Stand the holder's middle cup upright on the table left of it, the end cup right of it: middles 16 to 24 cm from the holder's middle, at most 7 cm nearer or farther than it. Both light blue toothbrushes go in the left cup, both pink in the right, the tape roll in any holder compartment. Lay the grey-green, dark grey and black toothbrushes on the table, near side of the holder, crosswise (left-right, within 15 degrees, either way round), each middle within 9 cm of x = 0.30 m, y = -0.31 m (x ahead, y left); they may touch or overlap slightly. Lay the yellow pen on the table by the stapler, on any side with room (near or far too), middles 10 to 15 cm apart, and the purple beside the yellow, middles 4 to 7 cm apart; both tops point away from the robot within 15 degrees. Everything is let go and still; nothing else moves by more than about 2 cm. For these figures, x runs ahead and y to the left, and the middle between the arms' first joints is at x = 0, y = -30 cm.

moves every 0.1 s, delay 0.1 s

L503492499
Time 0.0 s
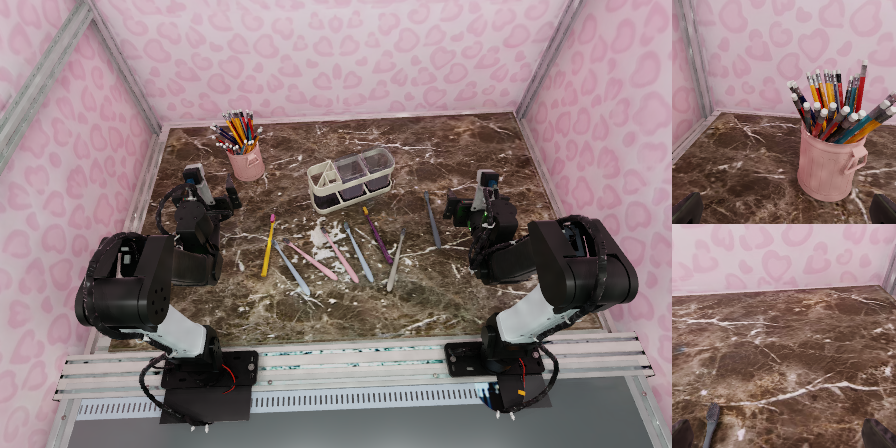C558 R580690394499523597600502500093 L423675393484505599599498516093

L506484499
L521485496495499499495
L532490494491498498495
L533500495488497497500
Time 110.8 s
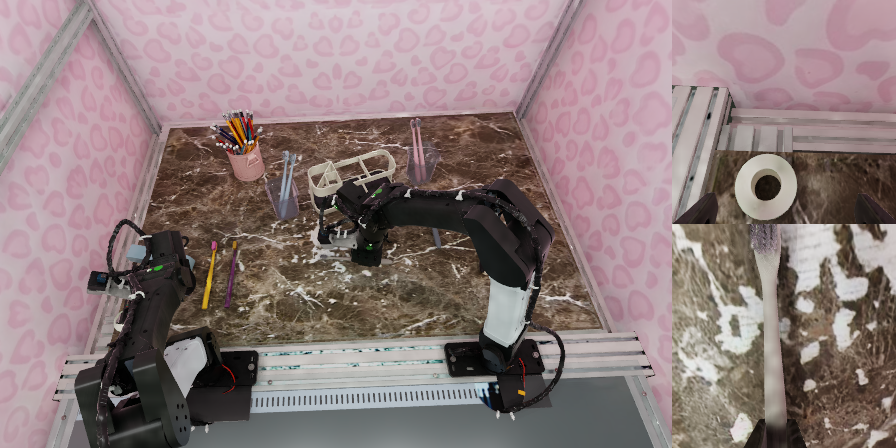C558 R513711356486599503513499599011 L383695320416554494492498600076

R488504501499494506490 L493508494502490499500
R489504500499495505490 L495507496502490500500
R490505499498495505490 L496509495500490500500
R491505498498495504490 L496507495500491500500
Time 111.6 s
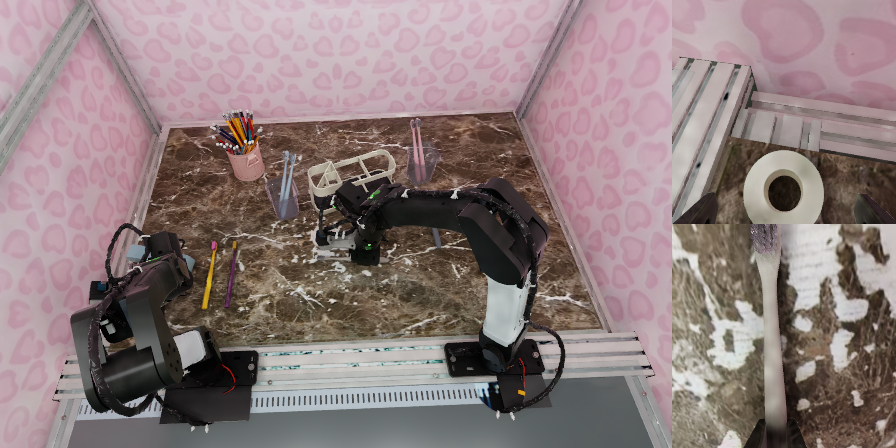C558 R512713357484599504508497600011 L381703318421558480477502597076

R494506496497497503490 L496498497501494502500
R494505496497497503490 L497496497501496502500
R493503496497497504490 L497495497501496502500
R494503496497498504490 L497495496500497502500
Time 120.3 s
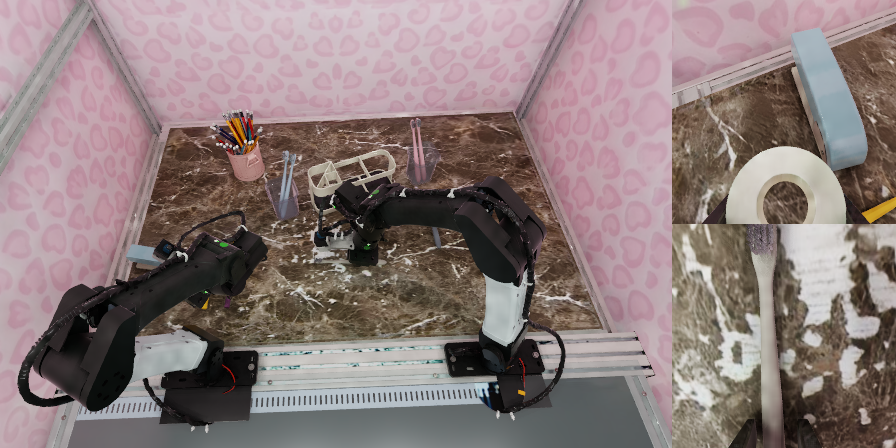C558 R510713357482598500505501600023 L413693337423556530540506592053

R523467507501510502500 L540493533509516500490
R529465509501512502500 L541493533510516500490
R534467509501514502500 L542493534509517499490
R537473507500515501500 L542493533509517499490
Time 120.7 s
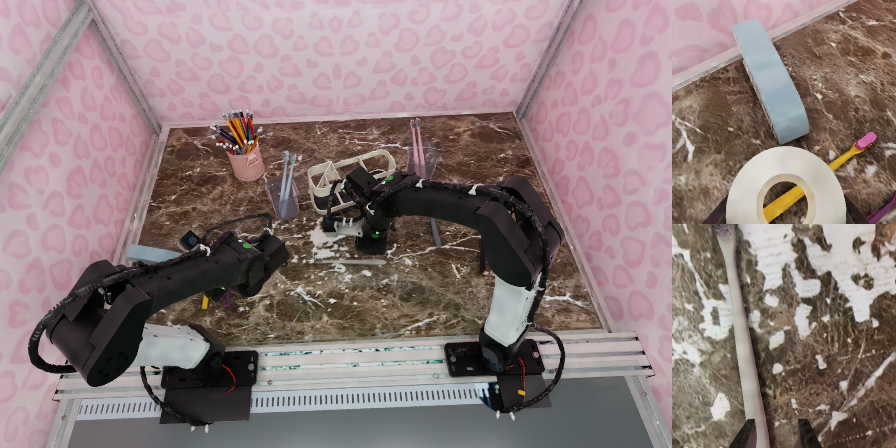C558 R516705361480598504514499599023 L423694343428555543554506584053

R540476506499516501500 L544493534508518499490
R530483501499512500500 L535492528507514500490
R529484500499512500500 L537492528507514500490
R531483501499512501500 L541491529507516500490
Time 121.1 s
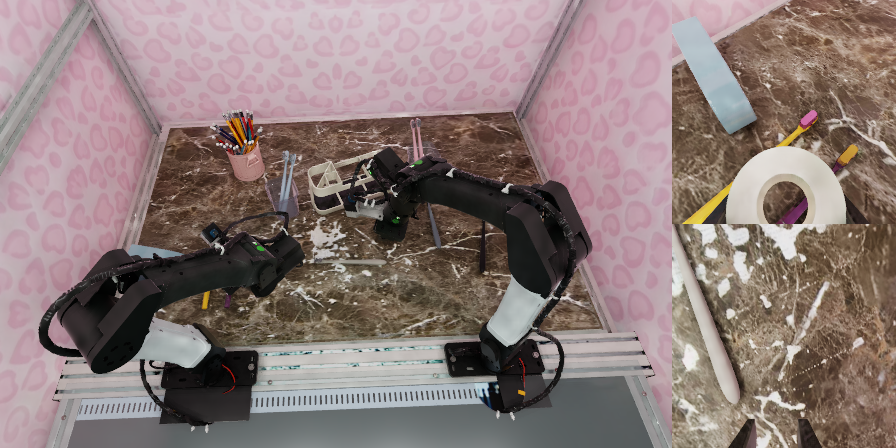C558 R527698367480598509530497595023 L433695350436555554567505574053

R537480504499514501500 L547491531507518499490
R539477506500516502505 L551491532509516499490
R535478505500515502505 L553490533510513500490
R532478505500514502500 L555490533511511500490
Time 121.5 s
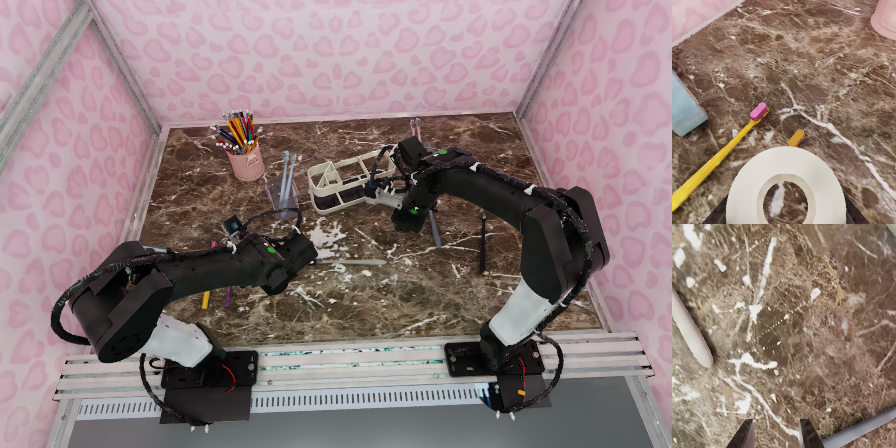C558 R538693370482598512543497590026 L443696355444554563577506564053

R521482502500509502500 L541488526511507499490
R519480503501509502500 L540487524512505499490
R521478505501510503500 L543487524512505499490
R525475507502512503500 L551489527512505500490
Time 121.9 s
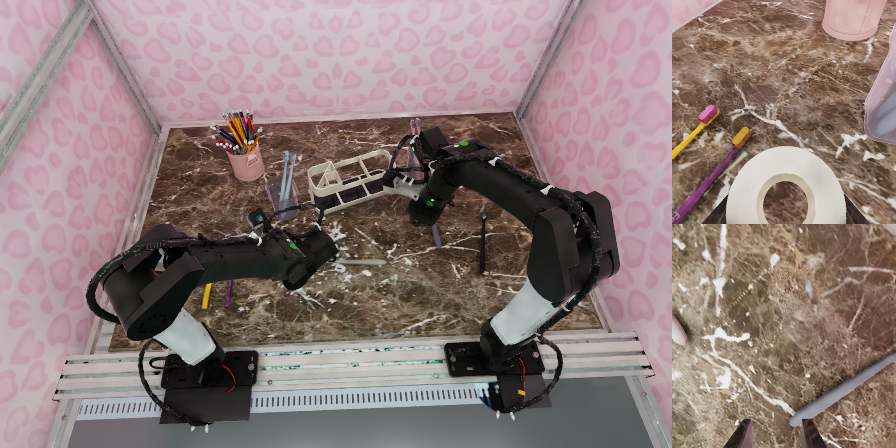C558 R546690373483598513553498585027 L455696362448551569581506558053

R520478506502509503500 L541489522511504499490
R517479504502508503500 L540488521512504499490
R518480503502508503500 L542487520512504499490
R521478505502510503500 L551488522512505499490
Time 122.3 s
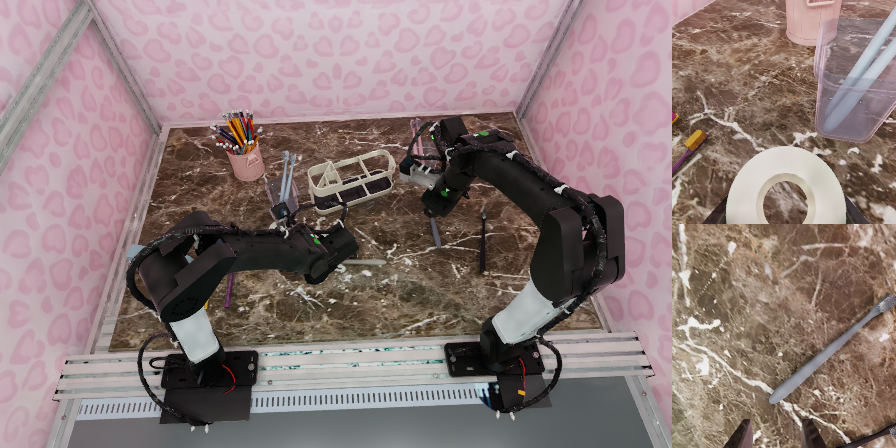C558 R554686376485598515562497578027 L465696367450547573584506554053

R516480504502508503500 L542488518511504499490
R514480503502508504500 L540489517511504499490
R514481503502508503500 L542489518511504500490
R516480503502508504500 L551490521512504500490
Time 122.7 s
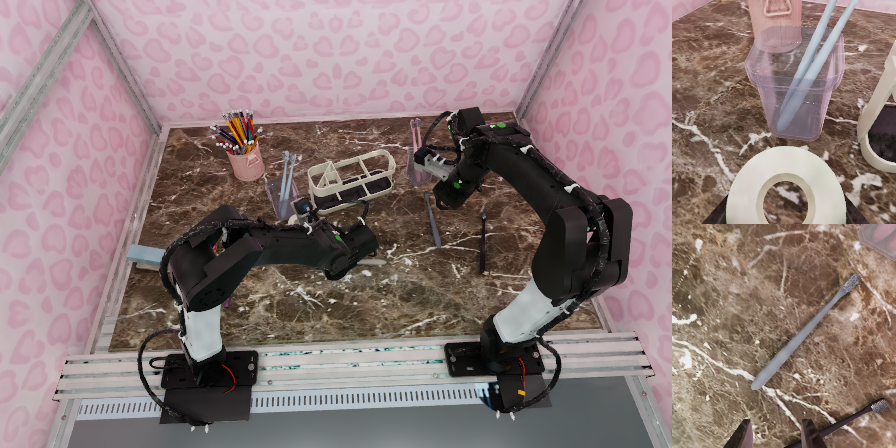C558 R561683379486597517569497572027 L477696372452543577586504551053

R512482503502507504500 L543490517511504500490
R508486501502505504500 L541491516510504500490
R505489500501504503500 L541492516510505501490
R505490500501504504500 L549494520511505501490
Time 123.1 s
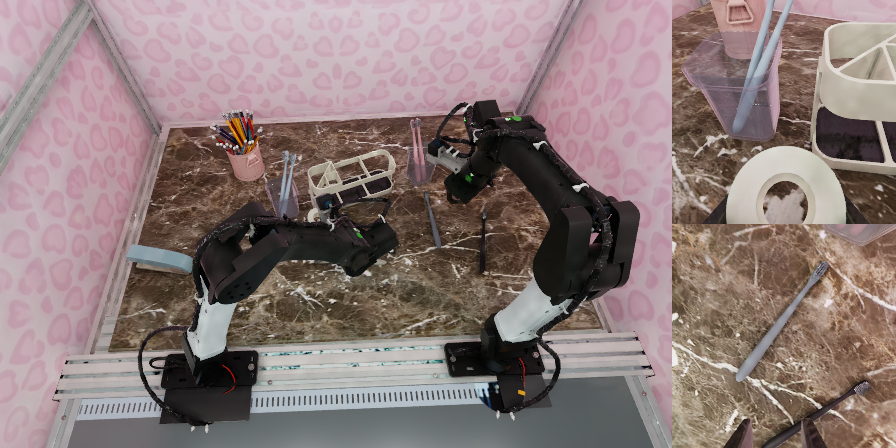C558 R567680381487597519575497567027 L489696378455538581588503547053

R503489501501504504500 L541494515510505500490
R503491501501504504500 L541497516510504500490
R501492501501503503500 L541500517510504500490
R501494501501503503500 L545502520511504500490
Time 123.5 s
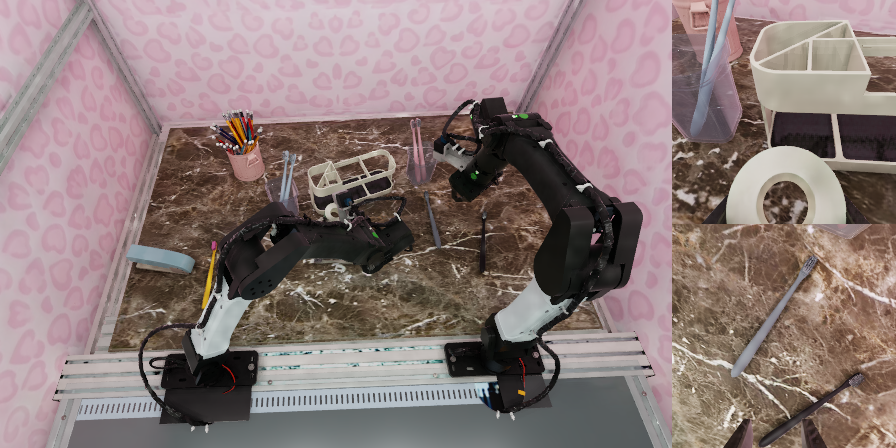C558 R569679382488597520577497564027 L500698383458533584590504544053

R501494501501503503500 L539502516510504500490
R500494501501502503500 L532501513510504499490
R499494501501502503500 L527500512510503498490
R498495500501501503500 L525501511509503498490
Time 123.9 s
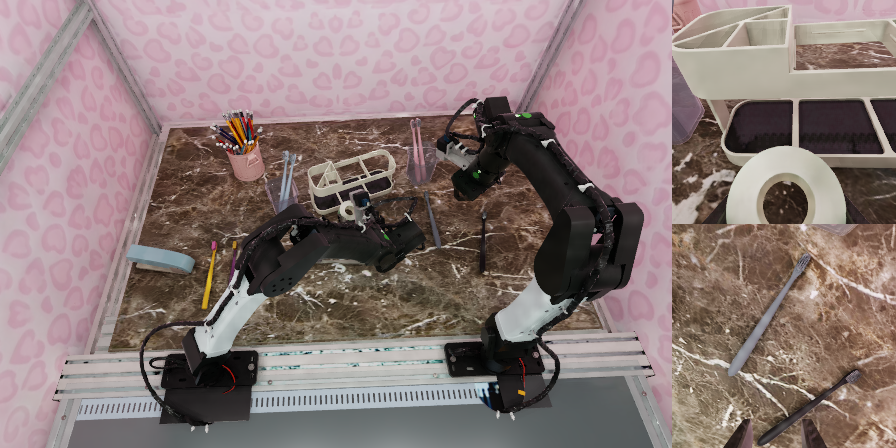C558 R571678382488597520578497562027 L507703387460529587591506540053

R498495500501501503500 L522501510509502498490
R497495500501501503500 L520499509508502497490
R497495500501501503500 L519496508508501496490
R497495500501501503500 L518495507508501496490
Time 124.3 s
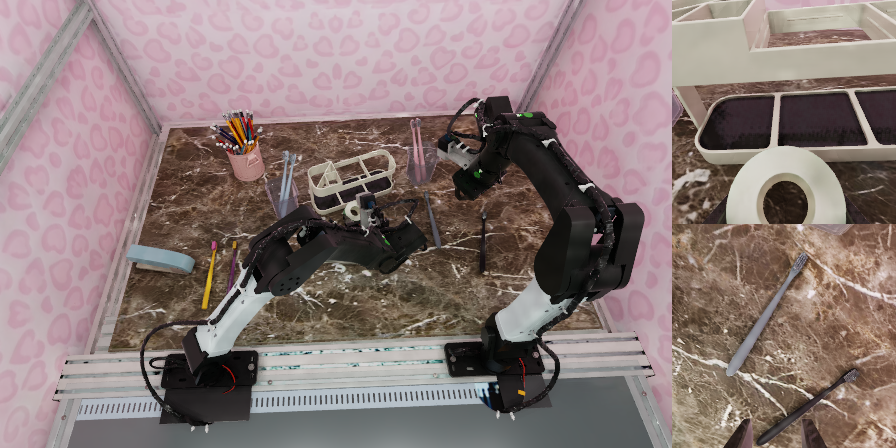C558 R571678382488597521579497562027 L509706388462527588592507538053

R497495500501501503500 L518497507508501496490
R497495500501501503500 L517498507508501496490
R497496500501501503500 L515496506508500496490
R497495500501501503500 L513494504507500496490
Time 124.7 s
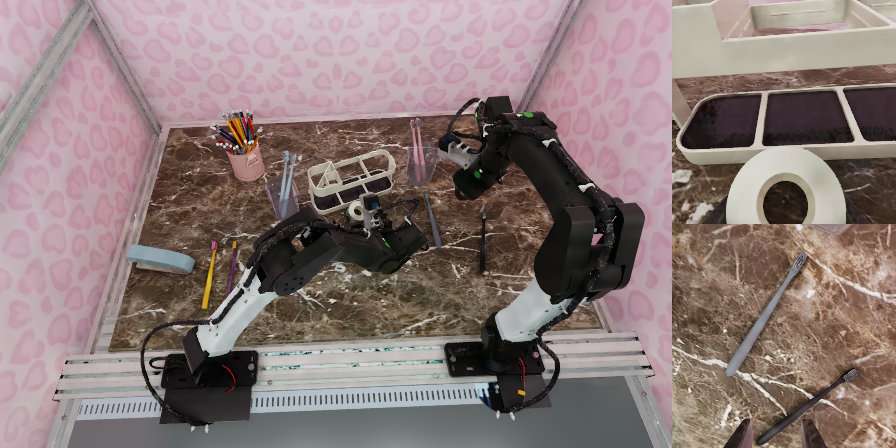C558 R571678382488597521579497562027 L511708390463526589593507536053

R497496500501501503500 L512492503507499496490
R497496500501501503500 L511491503506499496490
R497496500 L510491502506499496490
R497495500 L509492502506499496490
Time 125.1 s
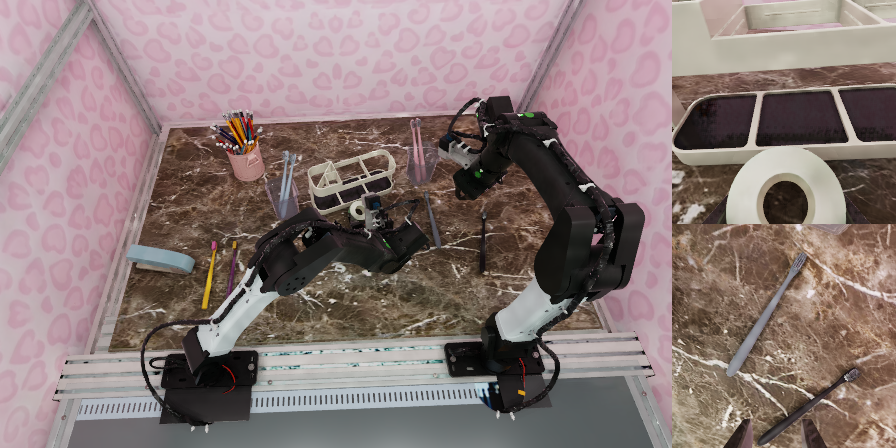C558 R571678382487597521579497561027 L512708390464525590593506536053

R497496500 L509493501506499496490
R497496500 L509493501506499496490
R497496500 L509493501506499496490
R497496500 L509493501506499496490
R496496500 L509493501506499496490
R497496500 L507494502505499496490
R498496500 L506495501503500497490
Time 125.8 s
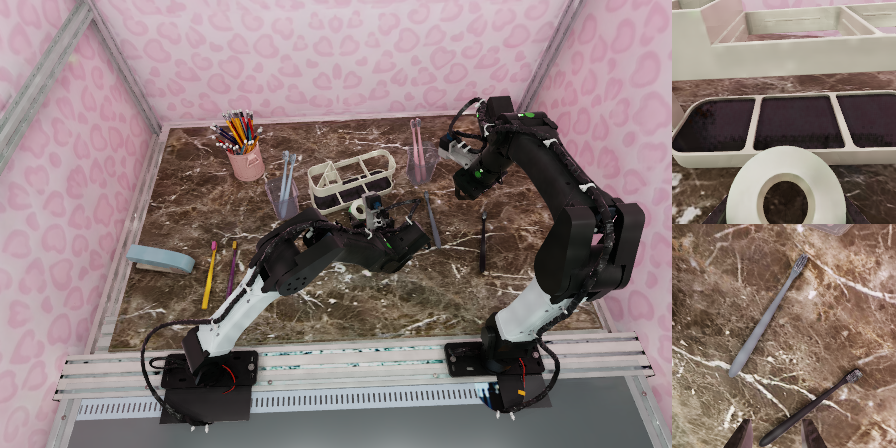C558 R571678382486597521579498561027 L513707391463523590593504537053

R498496500 L504497500
R499496500 L503498500
R499496500 L503498500
R499496500 L502498500
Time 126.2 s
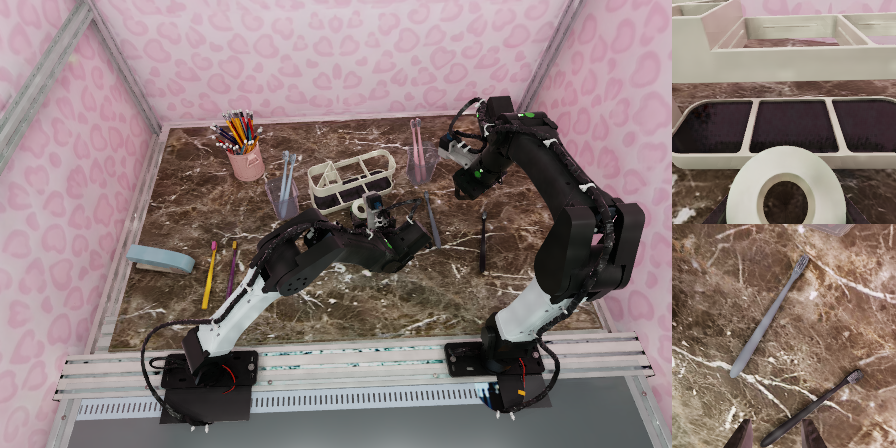C558 R571678382486597521580499561027 L514707391463522590593502537053

R499496500 L502498500
R499496500 L503498500
R499496500 L502499499
R499497500 L502499499
R499497500 L502498500
R500498499 L502499499
R500498499 L502499500
R500498499 L502499500
L502499499
L501498507
L500497515
L497495523
L494494529
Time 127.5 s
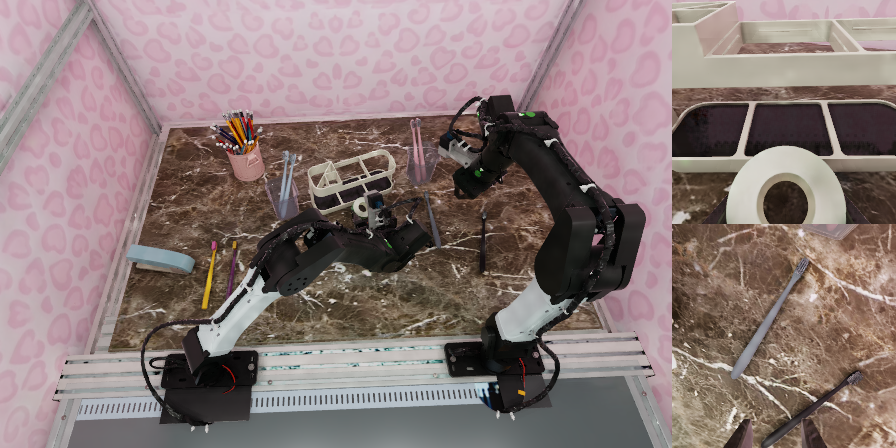C558 R570678382485597521580499560027 L514706392464521591593502537053

L491493532
L493493529
L498495521499504499490
L501497517499505499490
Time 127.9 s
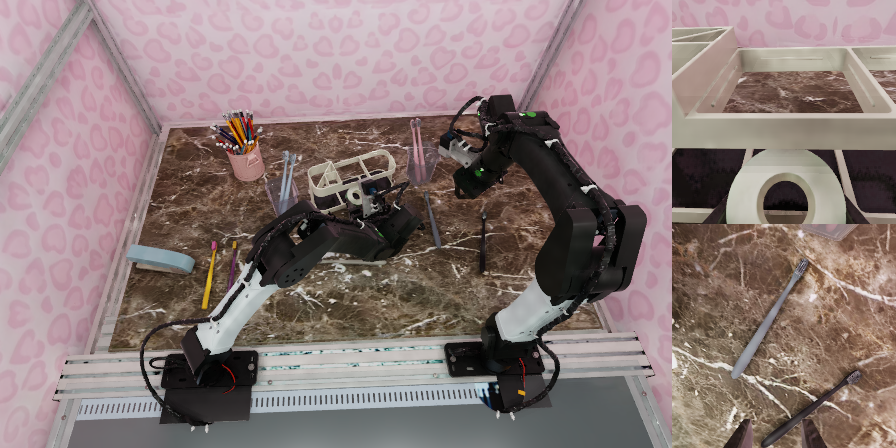C558 R571677382485597522580499560027 L510703401461520590592503539053

L501500515499504498490
L499503514498504499490
L498505512498503499490
L498506512498503499490
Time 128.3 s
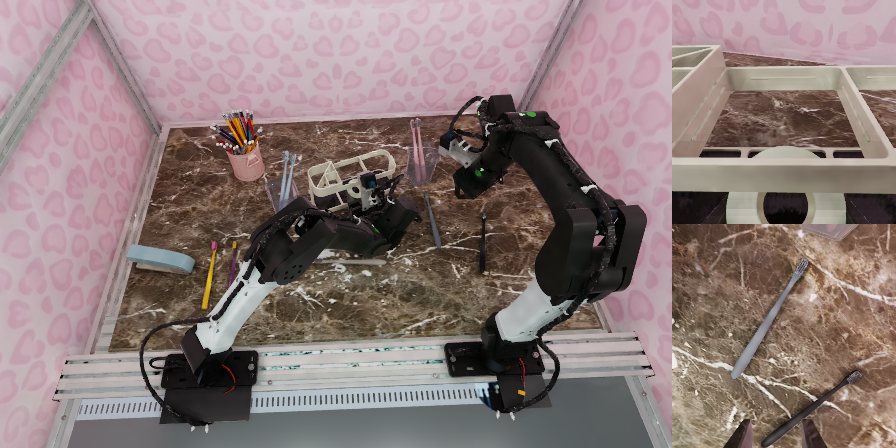C558 R571677382485597522580499560027 L510702404462519591592502538053

L499508511498503499490
L499509512498503499490
L499507511498503499490
L500506509498503498490
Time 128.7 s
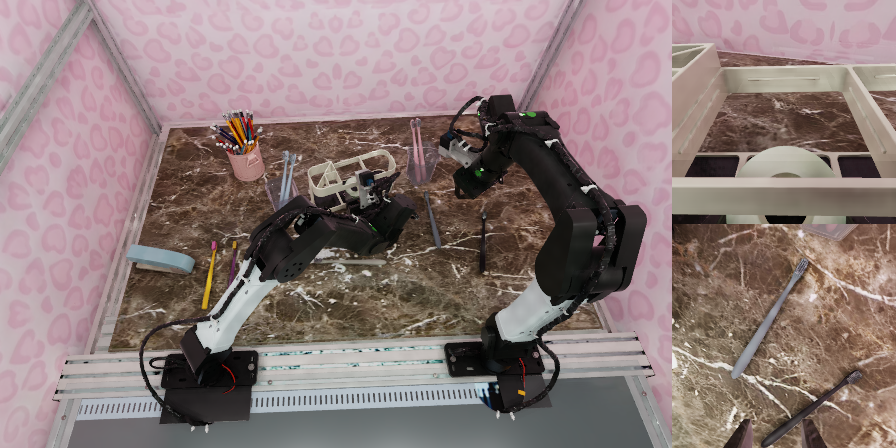C558 R571677382485597522580499560027 L509703406462520590592503538053

L502504508499503498490
L503504506499503498490
L503503506499503498490
L502503506499503498490
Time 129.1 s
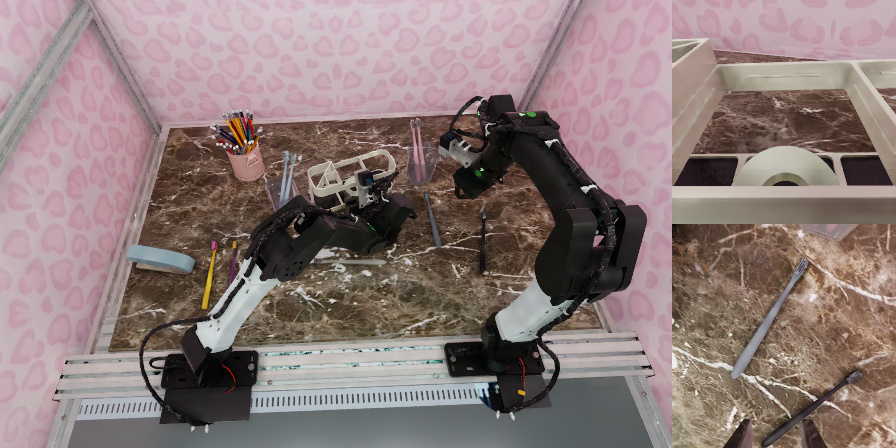C558 R571677382485597522580499560027 L508704407462520590593504538053

L502502506499503497490
L502502506499502497490
L502503505499502498490
L501502505499502498490
